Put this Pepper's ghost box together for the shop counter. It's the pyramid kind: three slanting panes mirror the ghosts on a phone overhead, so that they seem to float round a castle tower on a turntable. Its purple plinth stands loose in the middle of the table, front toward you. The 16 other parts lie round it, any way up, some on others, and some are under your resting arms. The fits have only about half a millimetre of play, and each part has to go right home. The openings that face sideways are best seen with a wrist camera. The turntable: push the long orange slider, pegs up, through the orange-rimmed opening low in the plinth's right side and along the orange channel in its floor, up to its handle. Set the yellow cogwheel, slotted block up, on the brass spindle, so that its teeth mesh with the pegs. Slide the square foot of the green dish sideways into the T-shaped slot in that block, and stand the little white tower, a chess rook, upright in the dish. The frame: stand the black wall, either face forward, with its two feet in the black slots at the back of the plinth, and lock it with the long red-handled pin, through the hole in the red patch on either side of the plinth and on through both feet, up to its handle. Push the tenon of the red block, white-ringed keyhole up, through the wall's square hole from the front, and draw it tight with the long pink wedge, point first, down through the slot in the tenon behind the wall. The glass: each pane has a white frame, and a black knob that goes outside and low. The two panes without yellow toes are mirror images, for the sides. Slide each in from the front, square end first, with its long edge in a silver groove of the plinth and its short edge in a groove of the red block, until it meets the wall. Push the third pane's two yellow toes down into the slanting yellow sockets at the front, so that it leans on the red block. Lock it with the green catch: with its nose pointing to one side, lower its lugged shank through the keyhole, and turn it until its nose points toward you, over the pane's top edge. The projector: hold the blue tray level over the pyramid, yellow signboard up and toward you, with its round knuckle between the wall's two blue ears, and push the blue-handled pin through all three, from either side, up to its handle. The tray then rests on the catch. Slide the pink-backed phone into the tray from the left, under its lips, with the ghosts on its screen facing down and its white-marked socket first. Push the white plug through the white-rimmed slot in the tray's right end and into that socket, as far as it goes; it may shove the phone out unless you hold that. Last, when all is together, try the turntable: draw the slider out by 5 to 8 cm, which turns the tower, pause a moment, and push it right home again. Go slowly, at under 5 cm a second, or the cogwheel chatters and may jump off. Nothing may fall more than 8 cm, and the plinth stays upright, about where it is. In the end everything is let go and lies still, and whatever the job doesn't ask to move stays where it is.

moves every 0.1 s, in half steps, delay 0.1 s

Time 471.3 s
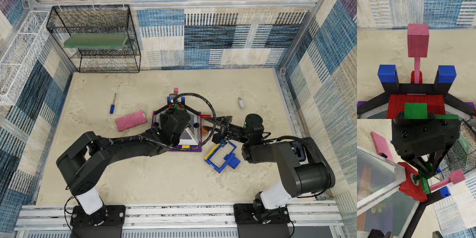C559 R522687359411513544517420558033 L493685377504537593600498496018

L504524502
L502524502
L502524502
L502520502
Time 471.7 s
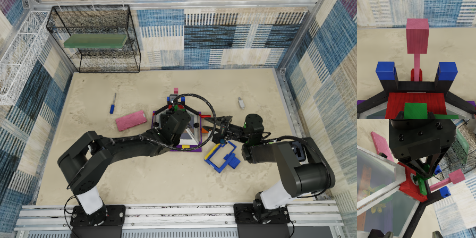C559 R522687359411513544517420558033 L493686378504538592600498496018

L502518502
L502516502
L502516502
L502516502
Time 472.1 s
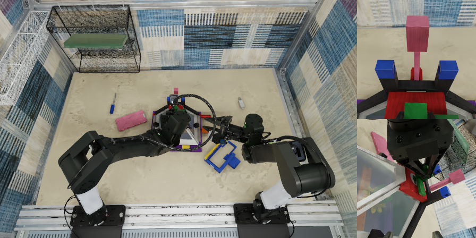C559 R522687359411513544517420558033 L493687378504538592600498496018

L500514502
L500506502
hold
hold
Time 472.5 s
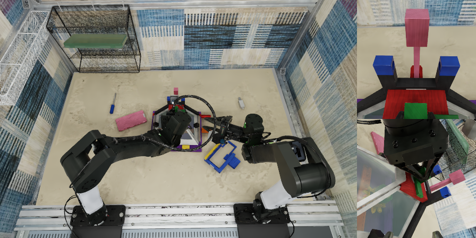C559 R522687359411513544517420558033 L493688378503538593600499497018

hold
hold
hold
hold
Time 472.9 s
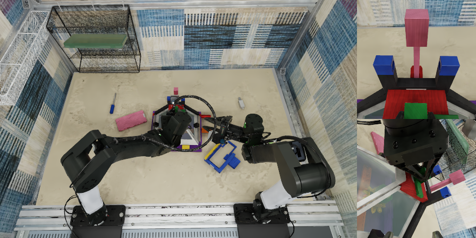C559 R522687359411513544517420558033 L493688378503537593600499497018

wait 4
L500500502500510500490
L498498504500520500490
L502498502500532500490
L500498502498540500490
L502498502498544500490
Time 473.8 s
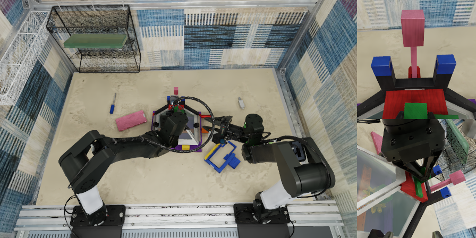C559 R522687359411513544517420558033 L493688378507536593600500492017

L502498500498544500490
L504500500498544502490
L504500500498546502490
L504500498500546502490
